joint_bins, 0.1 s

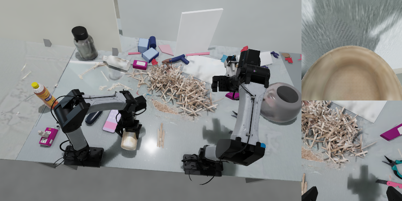R joints -12 77 96 -83 -6 -12, 280 -350 311, 46 2 -89, 3 -100 0, 95. L joints -52 100 63 -67 24 -44, 95 77 75, -46 -8 -88, -6 -99 12, 80. Camera -190 -44 940, 51 3 -86, 7 -100 1

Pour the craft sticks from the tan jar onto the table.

128 128 128 128 128 128 255 129 128 127 129 128 129 104
